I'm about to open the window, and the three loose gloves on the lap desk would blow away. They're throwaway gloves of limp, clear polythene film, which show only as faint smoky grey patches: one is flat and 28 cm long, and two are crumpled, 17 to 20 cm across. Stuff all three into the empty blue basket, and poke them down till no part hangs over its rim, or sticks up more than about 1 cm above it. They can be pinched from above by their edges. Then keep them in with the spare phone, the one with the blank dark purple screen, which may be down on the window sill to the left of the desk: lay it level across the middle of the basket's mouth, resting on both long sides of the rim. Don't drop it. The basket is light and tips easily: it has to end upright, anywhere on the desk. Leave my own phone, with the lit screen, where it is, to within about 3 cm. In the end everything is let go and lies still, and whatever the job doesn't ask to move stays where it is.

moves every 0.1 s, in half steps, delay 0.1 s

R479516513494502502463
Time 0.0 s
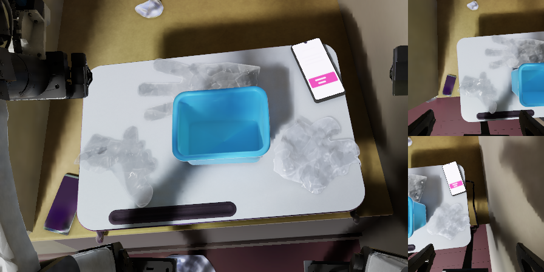C568 R565642328502590544600500496093 L427643332504587549600497497093

R457530528490506502463
R440544539486508505480
R455540532488512505500
R464540534488516505500
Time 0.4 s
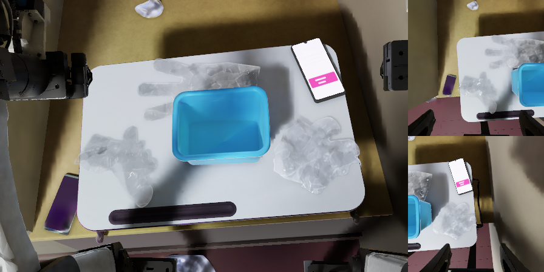C568 R558646332500592539600501498057 L427643332504587549600497497093

R460538536488518503500
R448544542486518503500
R456536534490514502500
R460530536492516502500
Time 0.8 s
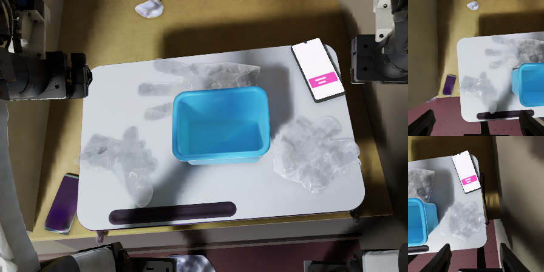C568 R549654337499595531600503494057 L427643332504587549600497497093

R458526538492516502500
R446532545490516502500
R456526536492514502500
R458528534492514502500
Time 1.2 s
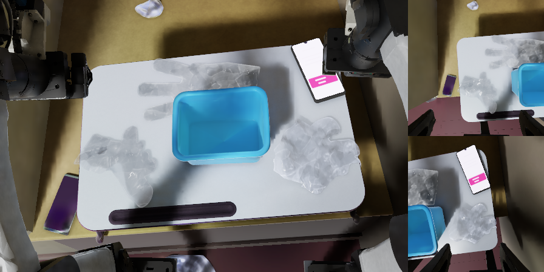C568 R541661343499597524599504490057 L427643332504587549600497497093

R456526536492516502500
R444532545490514504500
R452528534490512502500
R453532530488512503500
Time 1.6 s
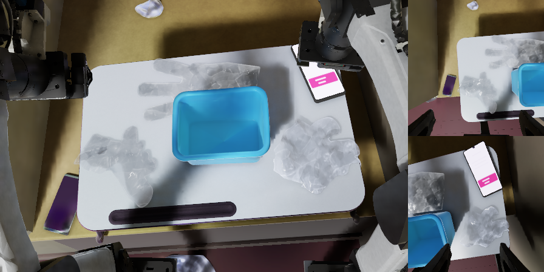C568 R533666349498598519599505485057 L427643332504587549600497497093

R451532530488514505500
R441538533484514505500
R451536520484512505500
R455544516482510503500
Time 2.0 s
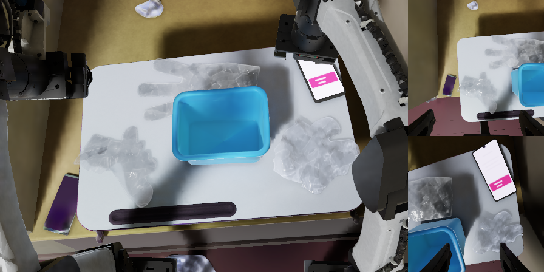C568 R526671355497599515598506480057 L427643332504587549600497497093

R455548512480510503500
R447554521480512503500
R457548512482510503500
R462556504478508501500
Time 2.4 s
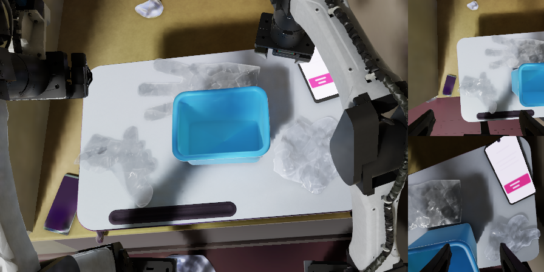C568 R517680361496600508597506476057 L427643332504587549600497497093

R468560500476508501500
R464568504476508499500
R470562495478506499500
R473556489478506499500
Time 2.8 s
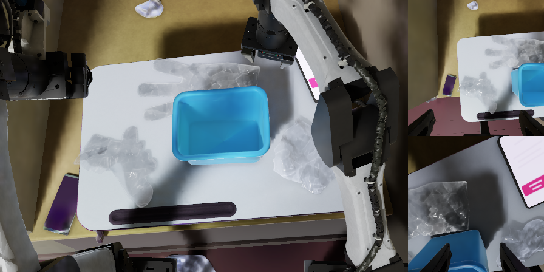C568 R511690364495600499596505472057 L427643332504587549600497497093

R479544489482504499500
R482538493484504499500
R485538489484504499500
R487534487484504497500
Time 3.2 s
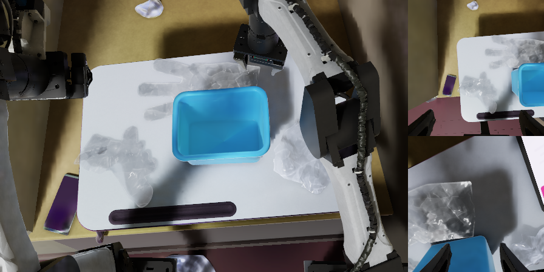C568 R508697365494600493595503471057 L427643332504587549600497497093

R491528484486504497500
R491522486488502497500
R493522484486502497500
R493522486486502499500
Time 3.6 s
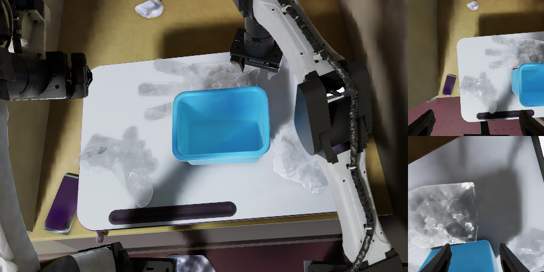C568 R506701365495599490595502469057 L427643332504587549600497497093

R493526484486502497500
R497522480486502497500
R499514482488502497500
R499508482490500496500
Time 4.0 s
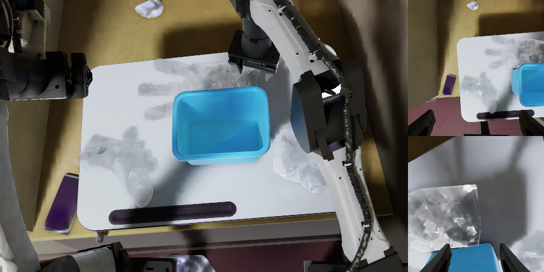C568 R505704365494599488595502469057 L427643332504587549600497497093

R499506484492500496500
R501506484492500496500
R501508484492500496500
R501506486492500498500
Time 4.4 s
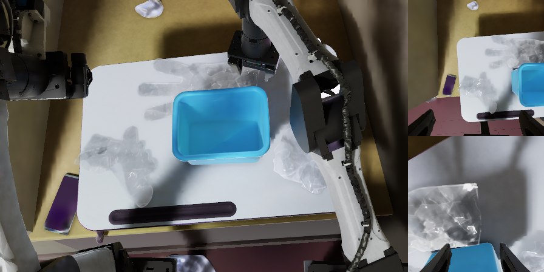C568 R505704365494599487595501469057 L427643332504587549600497497093

R502506490494500498500
R502502494
hold
hold
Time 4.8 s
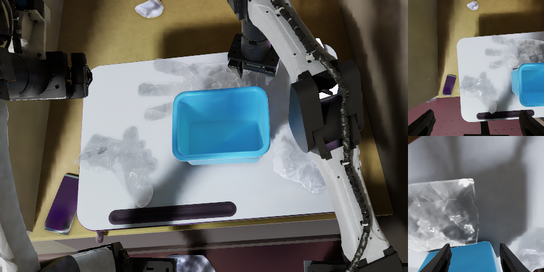C568 R505705363496599484595499469057 L427643332504587549600497497093

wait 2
R496518500
R494536500
R492546500
R490540506
R491530512506500502500
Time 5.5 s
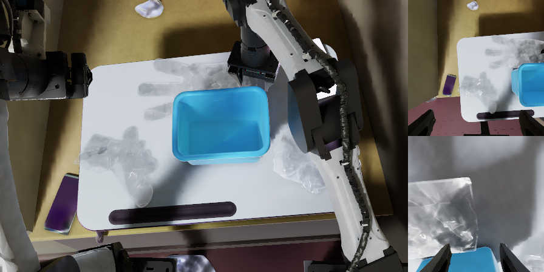C568 R505710362497598482595498469057 L427643332504587549600497497093

R494528510
R498530506
R500530504
R498526506
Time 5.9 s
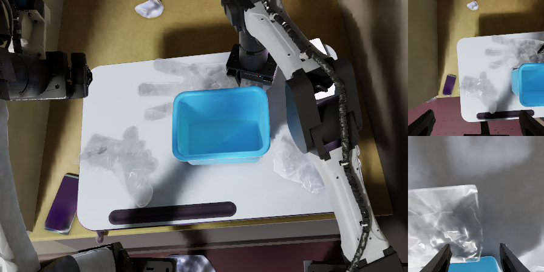C568 R504713363496598483595499469057 L427643332504587549600497497093

R500528504
R500526502
R500522502500500500461
R500514502502500500461
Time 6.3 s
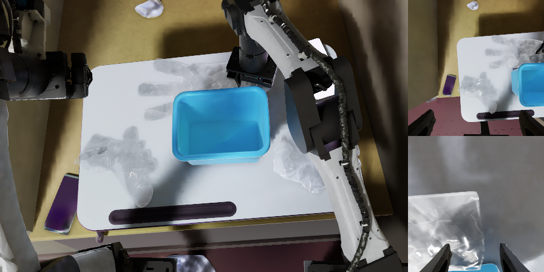C568 R504716363496599484595499469047 L427643332504587549600497497093

R500512502502500500480
R500512502
R500508500
R500506500
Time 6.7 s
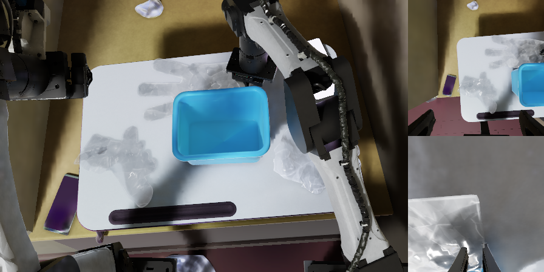C568 R504717363495599484595499469018 L427643332504587549600497497093

R502504500500500500482
R502504500500500500482
R500504500500500500493
R500502500500500500493
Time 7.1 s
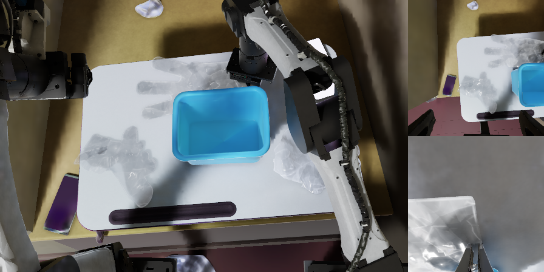C568 R504717363496599484595499469008 L427643332504587549600497497093

R500504500500500500493
hold
hold
hold
hold
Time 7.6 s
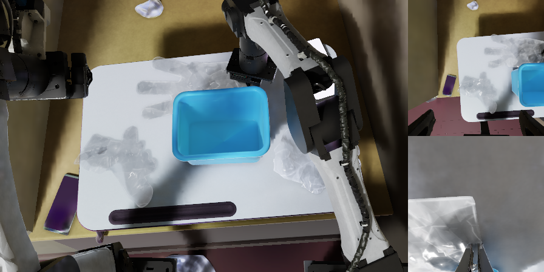C568 R504717363496599484595499469008 L427643332504587549600497497093

R498488506502500500493
R497474514506498498493
R493448524512496497493
R490422535516494495493
R490396535522488495493
R493386530524484491493
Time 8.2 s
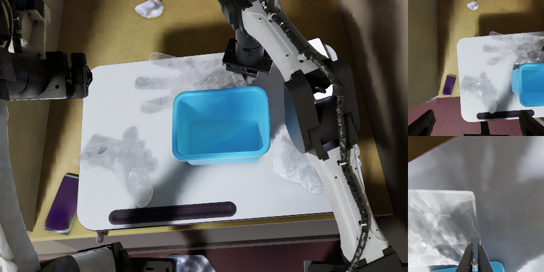C568 R502712367495599490595502469008 L427643332504587549600497497093

R499388514526478489493
R498394508528474489493
R502402496528468489493
R498380502536464494493
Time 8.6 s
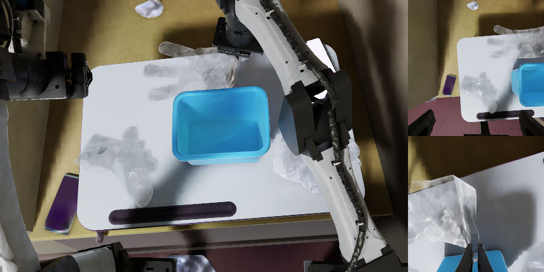C568 R498697373497600505598504480008 L427643332504587549600497497093

R494356508546462498493
R489342521554460503493
R487352521554460499493
R487364519552460496493
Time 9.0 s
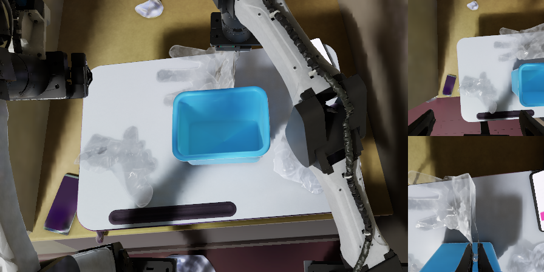C568 R496683371496598519600504498008 L427643332504587549600497497093

R489376517548460490493
R491382512545460486493
R494382510543460480493
R498380506543460476493
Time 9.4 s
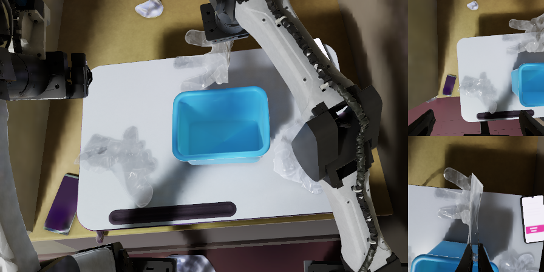C568 R493670372495594535598499518008 L427643332504587549600497497093

R502376504543462474493
R502370502545462474493
R504362502547462474493
R506358500547462474493
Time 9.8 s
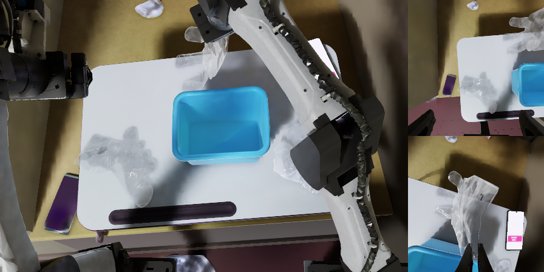C568 R491662371499589545591482537008 L427643332504587549600497497093

R506358500547462476493
R506360498547462476493
R506362496547462476493
R504368492545462474493
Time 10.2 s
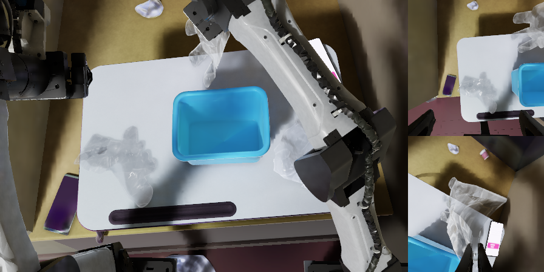C568 R490650370500581558579464550008 L427643332504587549600497497093

R502378490545464472493
R499384488543464472493
R499390482543464472493
R499386480543464474493
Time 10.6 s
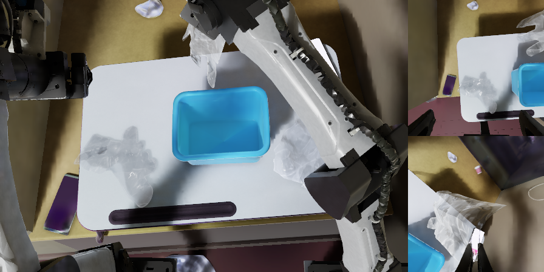C568 R488639368498573569561446559008 L427643332504587549600497497093

R494386464541466472493
R490384452541468472493
R485396435535474470493
R486410425531478469493
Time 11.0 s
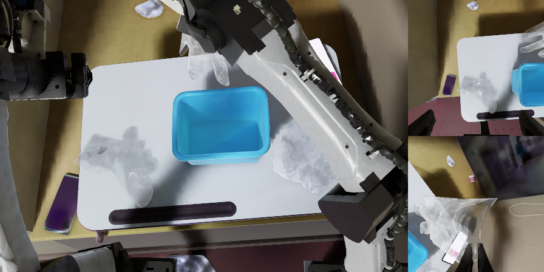C568 R484631361495564577539431561008 L427643332504587549600497497093

R495424436525486475493
R503438432521492473493
R507446428519496473493
R508450422517498473493
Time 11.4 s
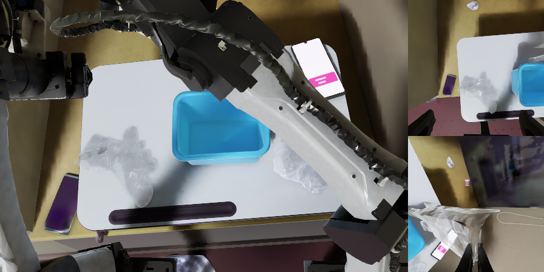C568 R478626350494558581521421558008 L427643332504587549600497497093

R513450435515498481493
R522450447513502483493
R526448455513504487493
R524448459514504491493
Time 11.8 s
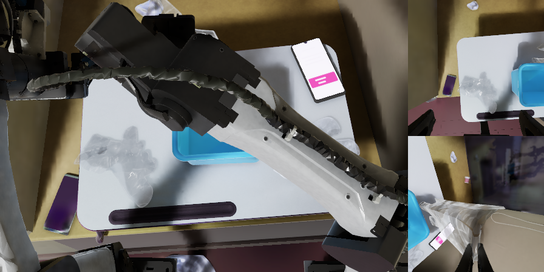C568 R473626340497557582507418557008 L427643332504587549600497497093

R518454461512502493493
R517460469512504495493
R519458477512504499493
R517458481510506502493
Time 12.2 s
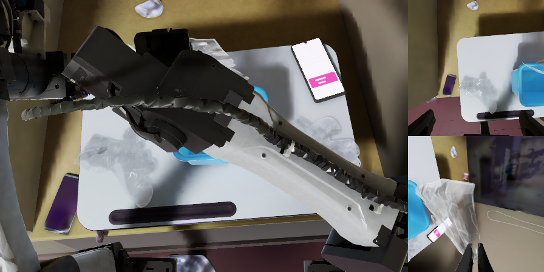C568 R473624334500556583500417556008 L427643332504587549600497497093

R517460483510506502493
R515462483510504502493
R511470485508504500493
R512474489508504500493
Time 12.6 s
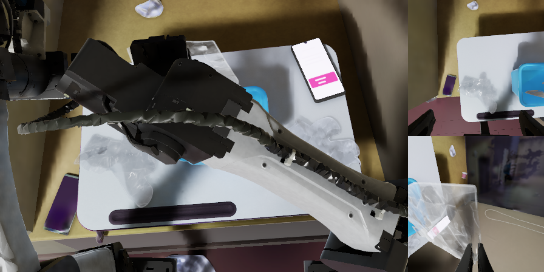C568 R473623330501554584497416554008 L427643332504587549600497497093

R514472495508506502493
R514472499508506504493
R514472501506506506493
R512472501506504506493
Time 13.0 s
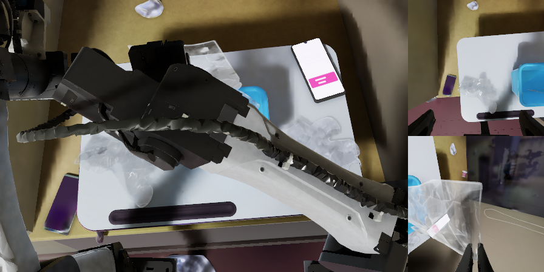C568 R473623329502554584495416554008 L427643332504587549600497497093

R510472502506504506493
R510478502506504506493
R508484502504504504493
R504492502
